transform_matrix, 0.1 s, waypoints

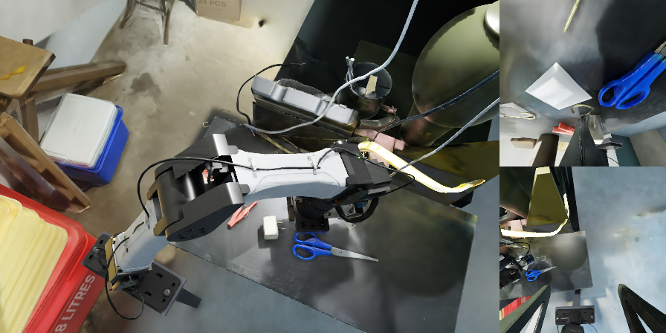R 273 -313 309, 48 -3 -88, -3 -100 1, 92. L 252 18 38, -13 21 -97, -84 -54 0, 2. Camera 25 -6 814, 34 19 -92, 48 -88 -1
right matrix: 0.878 -0.031 0.478 0.273 -0.021 -0.999 -0.025 -0.313 0.479 0.012 -0.878 0.309; gripper: 0.092
left matrix: 0.522 -0.843 -0.131 0.252 -0.816 -0.538 0.210 0.018 -0.248 -0.003 -0.969 0.038; gripper: 0.002

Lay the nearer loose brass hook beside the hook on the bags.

right matrix: 0.877 -0.031 0.479 0.273 -0.021 -0.999 -0.025 -0.313 0.479 0.012 -0.878 0.309
left matrix: 0.525 -0.843 -0.114 0.250 -0.823 -0.538 0.182 0.021 -0.215 -0.002 -0.977 0.048; gripper: 0.000
